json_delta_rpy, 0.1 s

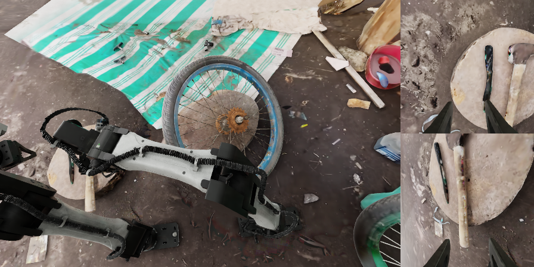R 213 302 175, 16 55 -82, 11 -84 -54, 45. L 270 540 167, 35 -9 -93, 26 -95 19, 39. Camera 7 2 711, 45 -2 -90, -12 -99 -4

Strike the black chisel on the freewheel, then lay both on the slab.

{"right": {"grip": 0.49}}
